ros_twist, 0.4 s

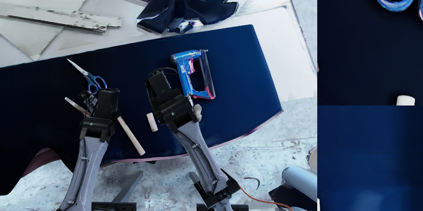R 443 2 200, 30 5 -95, 30 -95 4, 55. L 405 240 143, 30 31 -90, 69 -73 -2, 49. Camera 304 3 931, 16 4 -99, 1 -100 -3

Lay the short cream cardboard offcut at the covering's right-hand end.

right_twist: {linear: {x: -0.071, y: 0.060, z: -0.021}, angular: {x: -0.05, y: 0.11, z: 0.08}}
right_gripper: {position: 0.054}
left_twist: {linear: {x: 0.022, y: 0.109, z: -0.001}, angular: {x: 0.17, y: -0.13, z: 0.23}}
left_gripper: {position: 0.049}
